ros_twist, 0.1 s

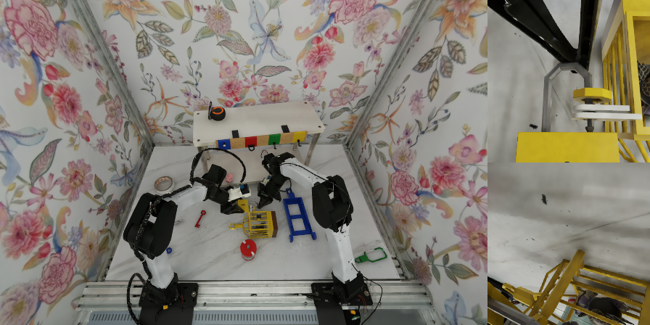R 315 -31 70, -36 46 -81, -21 -89 -41, 0. L 315 51 77, 2 -70 -72, -100 -7 5, 54. Camera -110 31 878, 64 1 -77, 0 -100 -1

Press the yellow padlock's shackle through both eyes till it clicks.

right_twist: {linear: {x: -0.004, y: -0.034, z: -0.005}, angular: {x: 0.01, y: 0.04, z: 0.02}}
right_gripper: {position: 0.000}
left_twist: {linear: {x: -0.001, y: 0.028, z: 0.000}, angular: {x: 0.00, y: 0.00, z: 0.00}}
left_gripper: {position: 0.014}
